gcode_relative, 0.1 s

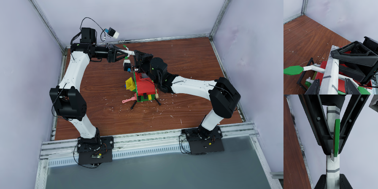R 371 37 295, 87 48 -3, 20 -30 93, 16. L 369 95 306, 12 -93 -34, -87 -27 42, 33. Camera -199 45 936, 46 -2 -89, -9 -100 -2

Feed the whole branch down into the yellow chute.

T1 G91 G1 X-3.9 Y-2.1 Z12.3 A0.8 B-0.9 C-0.4 S0.0
T2 G91 G1 X0.0 Y0.0 Z0.0 A0.0 B0.0 C0.0 S33.1
